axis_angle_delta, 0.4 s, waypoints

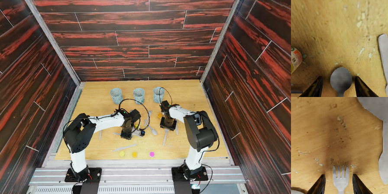R 282 -207 13, 0 0 -100, -31 -95 0, 45. L 237 61 13, 0 0 -100, -98 20 0, 52. Camera -114 -63 881, 62 1 -78, -1 -100 -1

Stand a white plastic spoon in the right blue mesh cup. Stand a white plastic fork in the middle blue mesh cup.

right position: -1.0 -0.3 -0.4; rotation: 0.25 0.97 0.02 0.3; gripper: 3.2
left position: -0.5 0.6 -0.4; rotation: 0.79 0.62 0.00 0.7; gripper: 3.9
